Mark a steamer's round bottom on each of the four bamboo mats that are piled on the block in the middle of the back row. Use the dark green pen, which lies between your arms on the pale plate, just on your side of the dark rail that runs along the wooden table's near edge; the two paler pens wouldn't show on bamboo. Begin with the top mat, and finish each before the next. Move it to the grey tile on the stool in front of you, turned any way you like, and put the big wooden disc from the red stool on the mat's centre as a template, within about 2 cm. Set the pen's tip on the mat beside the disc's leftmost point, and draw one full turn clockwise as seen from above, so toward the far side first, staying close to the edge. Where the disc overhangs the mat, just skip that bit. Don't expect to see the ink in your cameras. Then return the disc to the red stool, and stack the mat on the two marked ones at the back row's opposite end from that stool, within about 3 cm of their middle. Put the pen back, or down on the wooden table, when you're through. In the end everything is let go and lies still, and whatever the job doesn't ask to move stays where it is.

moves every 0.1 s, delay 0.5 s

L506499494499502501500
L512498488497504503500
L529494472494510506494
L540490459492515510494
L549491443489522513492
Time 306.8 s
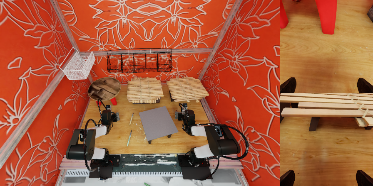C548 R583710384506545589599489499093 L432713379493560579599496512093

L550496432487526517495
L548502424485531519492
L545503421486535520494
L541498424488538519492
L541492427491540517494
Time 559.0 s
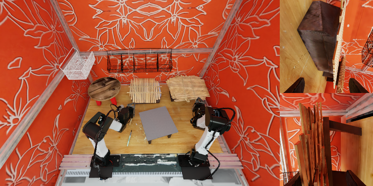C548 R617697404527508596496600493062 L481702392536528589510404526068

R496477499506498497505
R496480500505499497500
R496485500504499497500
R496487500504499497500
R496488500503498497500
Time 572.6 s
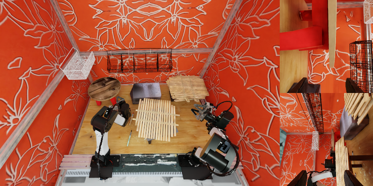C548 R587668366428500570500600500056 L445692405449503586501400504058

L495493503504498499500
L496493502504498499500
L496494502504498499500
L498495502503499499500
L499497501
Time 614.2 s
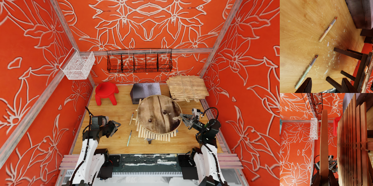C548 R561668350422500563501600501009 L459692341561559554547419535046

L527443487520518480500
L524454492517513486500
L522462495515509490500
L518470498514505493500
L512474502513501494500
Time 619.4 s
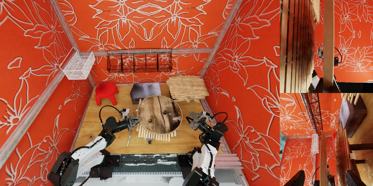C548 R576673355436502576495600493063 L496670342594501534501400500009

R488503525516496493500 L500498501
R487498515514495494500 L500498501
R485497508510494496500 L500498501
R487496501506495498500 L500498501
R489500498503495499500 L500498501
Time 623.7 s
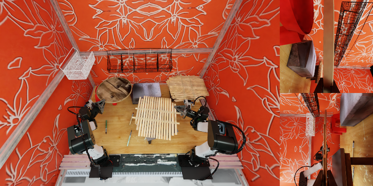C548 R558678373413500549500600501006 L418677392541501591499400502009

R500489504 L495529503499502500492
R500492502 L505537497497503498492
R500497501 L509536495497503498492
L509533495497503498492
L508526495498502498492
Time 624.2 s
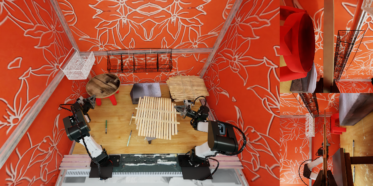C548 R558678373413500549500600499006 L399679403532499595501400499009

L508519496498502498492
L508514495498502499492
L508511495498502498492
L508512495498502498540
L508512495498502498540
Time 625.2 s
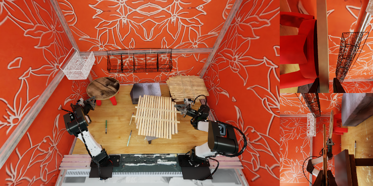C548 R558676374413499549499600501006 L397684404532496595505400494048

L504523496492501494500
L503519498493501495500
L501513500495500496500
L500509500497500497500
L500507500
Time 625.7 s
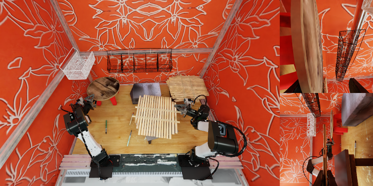C548 R558676374413499549499600501006 L398685403533496594505400494068

L500504500
hold
hold
hold
hold
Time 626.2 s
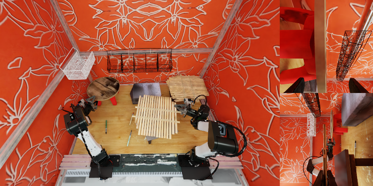C548 R558676374413499549499600501006 L399689403533500594501400500068

hold
hold
hold
hold
hold
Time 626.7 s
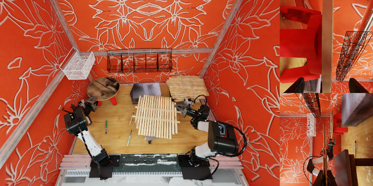C548 R558676374413499549499600501006 L399690403533500594499400500068

hold
R505500502500504500495 L502499493499501500500
R510500505500508500495 L503500487498502499500
R524500510499519500495 L502501476498503499500
R537501514499529500495 L499496468499503500500
R551503517498539501495 L492483467502501502500
R560507520497545501495 L489473469506499505500
R564509521496547502495 L492466475506500506500
R567509521497547502495 L496465478504501504500
R568507519498546502495 L499470485503502503500
R569505518499545501495 L501478489
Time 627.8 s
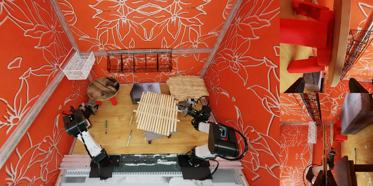C548 R565675377425499566500600502006 L399693394534504594495400506068

R569502516499544501495 L502491493498502499500
R569500514500543501495 L501497495497502498500
R568497514501541500495 L501497496
R568490515502541500495 L500496497
R563484514504538499495 L500495497
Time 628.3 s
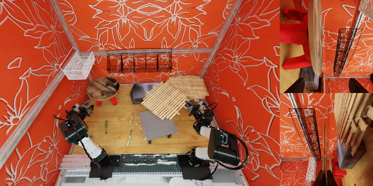C548 R586677386468501595499600498006 L396681387532499595502400498068

R558481512506536498495 L500494497
R548486508506530499495 L500494498
R541489505506526499495 L500497499
R531489499510521498495
R525492495512518497495
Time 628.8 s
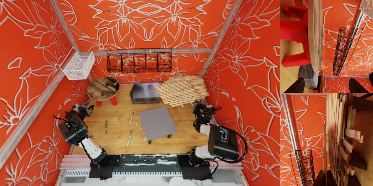C548 R610681393517508598498600493006 L396682386534500594499400501068

R516498495511511497495
R509503495510506498495
R504506494507503499495
R502509493505502499495
R502504495504502499495
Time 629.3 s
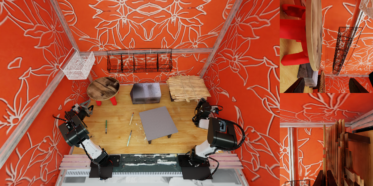C548 R623683396544506589498600494006 L396681386534501594499400501068

R503500496503502500495
R503500496501502500495
R503502496499502501495
R503504496498502501514
R503506496497502501500
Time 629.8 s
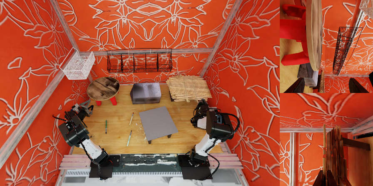C548 R624687397547501588499600499006 L396681386534501594499400501068

R502508496496502501509
R502507496496501501500
R498515496494497500515
R493522495492493500515
R491521496494486499526
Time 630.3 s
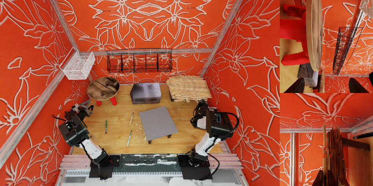C548 R625688397548502588498600499018 L396681386534501594499400501068

R488522497494480499518
R494521496496478498523
R496515496498478497515
R498517495498483498511
R500518495497488499500
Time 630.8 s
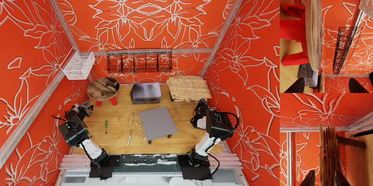C548 R623690397543505590497600496041 L396681386534501594500400501068

R500524495494495500500
R501531494490499502500
R498535497488501503500
R495540501486501504500
R492542506485500504500
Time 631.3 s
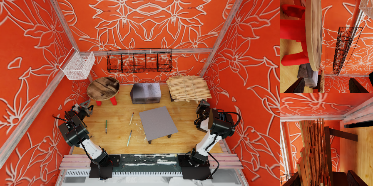C548 R624696397525508597496600493067 L396681386534501594500400501068

R487544511484499504500
R486536510485499503500
R488529508487500502500
R493522503489500502508
R497515500491501501508
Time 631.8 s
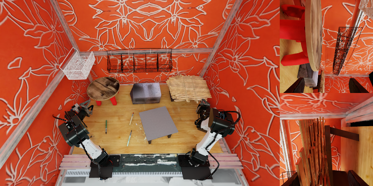C548 R624696399524506597496600495068 L396681386534500594500400501068

R500502498496500499517
R500489498500500498513
R501483498502500497511
R501477499505500496505
R501482499504500496500
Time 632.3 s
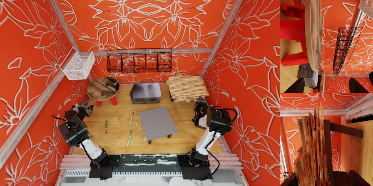C548 R621697404523509597496600492075 L396681386534500594500400500068

R501488499503500497500
R501490498502500497500
R501490498502500497500
R501491498502500497500
R501491498502500497500
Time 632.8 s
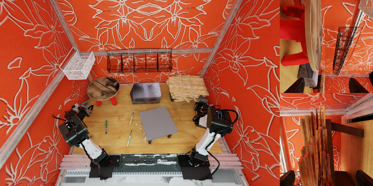C548 R621695404523509597496600492092 L396681386534500594500400500068

R501492498502500497500
R501493498501500497500
R501496498
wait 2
R499503499
R499503499
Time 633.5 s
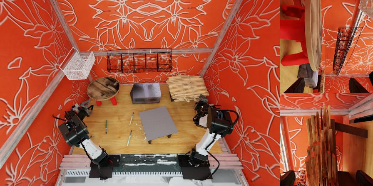C548 R621693404523507597497600494092 L396681386534500594500400500068

R500503499
R500503499
R500503499
R500503499
R500502499
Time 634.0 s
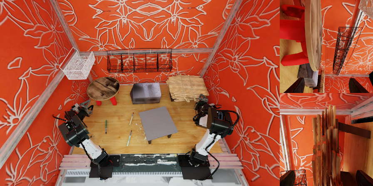C548 R620692404523506597499600494092 L396681386534500594500400500068

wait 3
R500504493
R499506486499498500500
R504508476498497500500
R510506471497497500500
R515487471502499499500
R517473474505501498500
R510467479505500498500
R503471482
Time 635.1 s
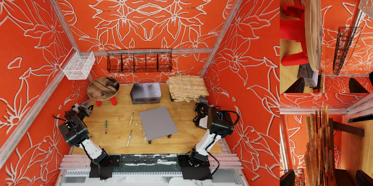C548 R620696400522510597498599490092 L396681386534500594500400500068

R497483488
R496495492495498503500
R497507496494499504500
R499513498493500504500
R500513499494500504500
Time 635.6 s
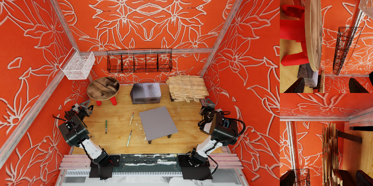C548 R627685389525502597501600498092 L396681386534500594500400500068

R500511499496500503500
R500507499497500502500
R500506500
R500505500
R500503500
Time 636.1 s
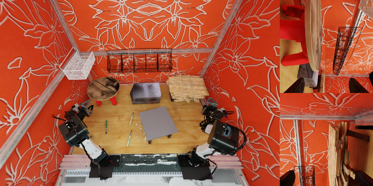C548 R626682387523503597500600496092 L396681386534500594500400500068

hold
hold
hold
hold
hold
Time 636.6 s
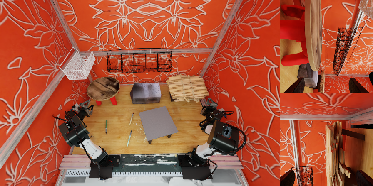C548 R626684387523506597499600494092 L396681386534500594500400500068

hold
hold
hold
hold
hold
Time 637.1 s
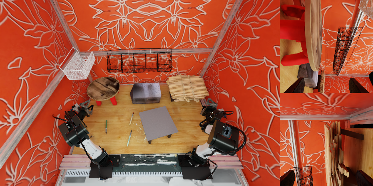C548 R626684387523507597498600493092 L396681386534500594500400500068

hold
hold
hold
hold
hold
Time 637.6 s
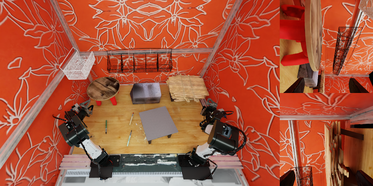C548 R626684387523507597498600493092 L396681386534500594500400500068

hold
hold
hold
hold
hold
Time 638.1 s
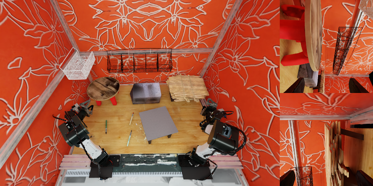C548 R626684387523507597498600493092 L396681386534500594500400500068

done
